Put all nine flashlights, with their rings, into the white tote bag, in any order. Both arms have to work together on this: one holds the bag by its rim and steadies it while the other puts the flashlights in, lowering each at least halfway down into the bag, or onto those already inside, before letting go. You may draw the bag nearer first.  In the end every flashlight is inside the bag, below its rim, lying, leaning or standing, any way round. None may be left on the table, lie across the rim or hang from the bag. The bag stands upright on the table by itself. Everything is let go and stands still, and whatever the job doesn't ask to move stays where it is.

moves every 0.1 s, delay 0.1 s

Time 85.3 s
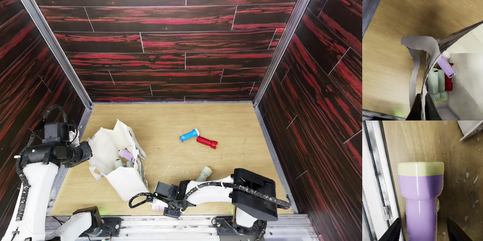C551 R484716299472596504511499599060 L404663339504587549590476536004

R500506499
R500504499
hold
hold
hold
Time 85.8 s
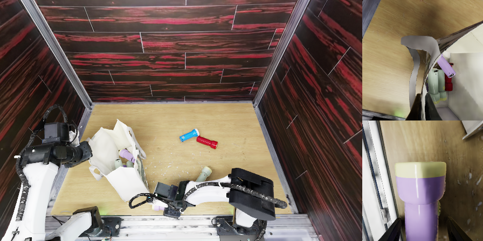C551 R484718299473596504511499599060 L404663339504587549590476536004

hold
hold
R502501499499500499460
R502501499499500499460
R501500499499500499460
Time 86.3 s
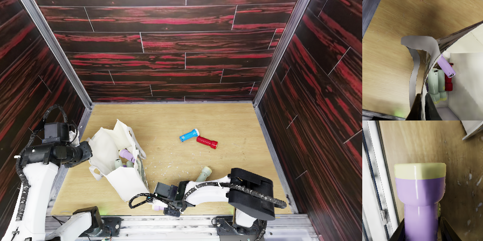C551 R484718299472596504512499599042 L404663339504587549590476536004

R501500500500500499466
R501500500500500499466
R501500500500500499466
R509491498498501497490
R516482496497502495490
R516458498498506500490
R514437500499510505490
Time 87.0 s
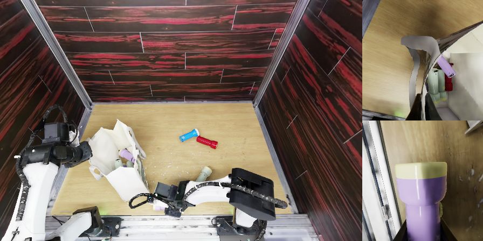C551 R487717298476597503512500599035 L404663339504587549590476536004

R501414510502516516490
R492403518504520523490
R489403527505524525490
R488406533505527524490
R481410539503529522490
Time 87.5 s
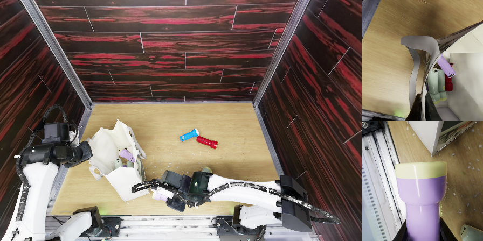C551 R487687302458590510531504595035 L404663339504587549590476536004

R476411543502530522490
R467414546499530522490
R460421547497529522490
R450430548493528521490
R443435547491527522490
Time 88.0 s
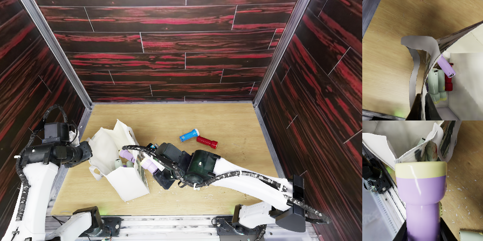C551 R474656317443578525558517579035 L404663339504587549590476536004

R433444545489525523490
R427450542488523525490
R426466538489520523490
R427477534490517521490
R435497528496511512490
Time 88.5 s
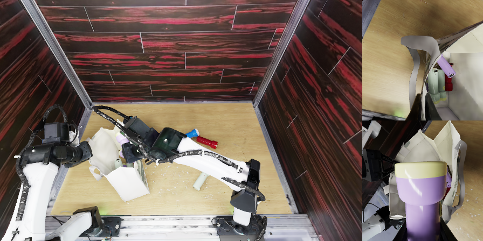C551 R448644331436571530571539559035 L404663339504587549590476536004

R442510523501507505490
R458524517503502496490
R472534511504500489490
R484538508504499488490
R491539509504499488490
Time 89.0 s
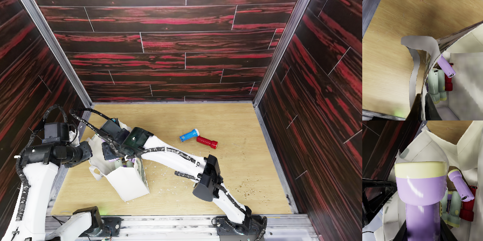C551 R426659339441576529577541549035 L404663339504587549590476536004

R496538509503500489490
R495536510502500491490
R497535510502500492490
R498535510502500492490
R499529510502500494490
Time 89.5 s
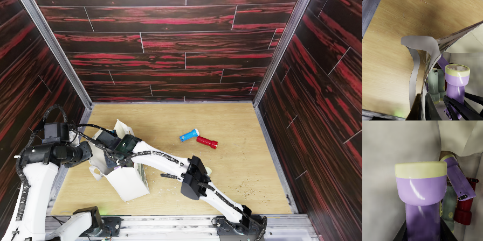C551 R425681339456587524583528549036 L404663339504587549590476536004

R499525511502500495490
R499517512503500497490
R499513511503500498490
R498506511503500499490
R498504511504500500490
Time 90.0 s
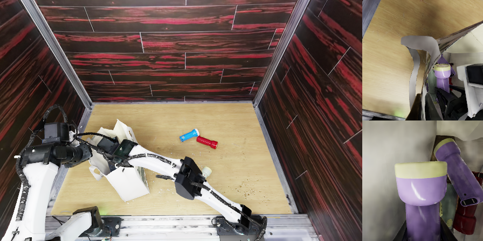C551 R426694339465591521585522548035 L404663339504587549590476536004

R497500511504500500490
R497495511504500501490
R497494511505500502490
R498494511505500502490
R498494511505500502490
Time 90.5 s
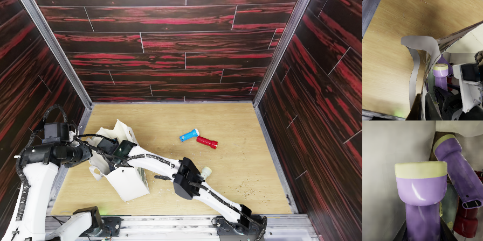C551 R426696339467592520585521548035 L404663339504587549590476536004

R498493511505500502490
R498493511504500502490
R498493509504500502490
R498494506503500502490
R497494503
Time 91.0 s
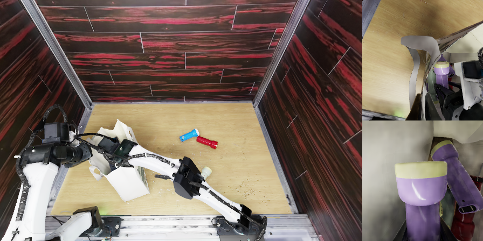C551 R426696341466591522585520549035 L404663339504587549590476536004

R498495500
R498494499
R499494499
R499494499
R499495499
R499495499
R499495499
R499495499
R499495499
R499495500
R499495500500500501515
R499495500500500501515
R500497499500500501513
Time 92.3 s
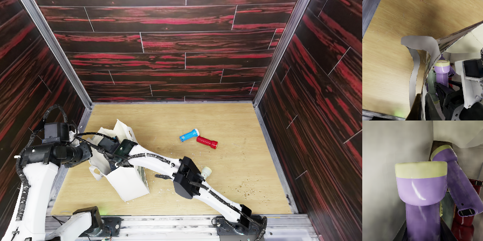C551 R425696342465591524585520549036 L404663339504587549590476536004

R502501499
R502502499
R502504499
R500496498500500501500
R498485499501500503500
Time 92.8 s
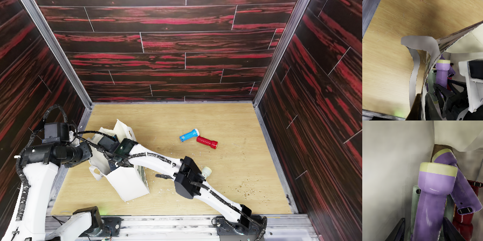C551 R425694342464590524585521549049 L404663339504587549590476536004

R495468499503500507500
R494452499505500511500
R492437498506500515500
R491429497507500517500
R494431494505501518500
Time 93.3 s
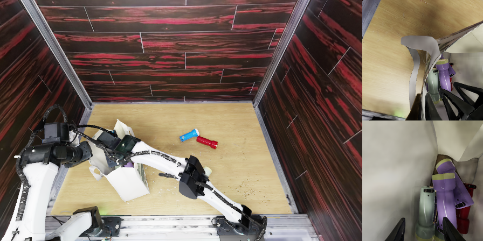C551 R424680342455585528582527550049 L404663339504587549590476536004

R496438491502502517500
R506441485495504516500
R514442480489505516500
R527445475484508516500
R538448473481509516500
